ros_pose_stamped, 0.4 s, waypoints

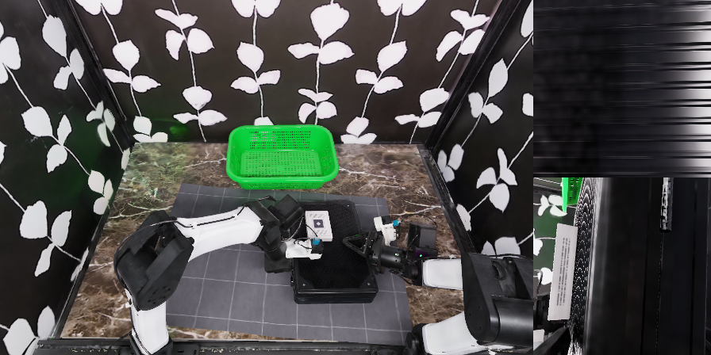R 268 -189 68, 43 82 -38, -3 -41 -91, 81. L 219 -10 59, -8 -33 -94, -100 -1 8, 11. Camera -124 40 860, 63 1 -77, 1 -100 0
right_pose: {position: {x: 0.2684, y: -0.1891, z: 0.0682}, orientation: {x: -0.821, y: 0.131, z: -0.181, w: 0.525}}
right_gripper: {position: 0.0813}
left_pose: {position: {x: 0.2189, y: -0.0096, z: 0.0595}, orientation: {x: 0.703, y: -0.690, z: 0.090, w: 0.148}}
left_gripper: {position: 0.0105}

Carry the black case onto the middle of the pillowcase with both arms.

right_pose: {position: {x: 0.2793, y: -0.1297, z: 0.1001}, orientation: {x: -0.797, y: 0.064, z: -0.240, w: 0.551}}
right_gripper: {position: 0.0753}
left_pose: {position: {x: 0.2415, y: 0.0293, z: 0.0730}, orientation: {x: 0.672, y: -0.711, z: 0.162, w: 0.128}}
left_gripper: {position: 0.0000}
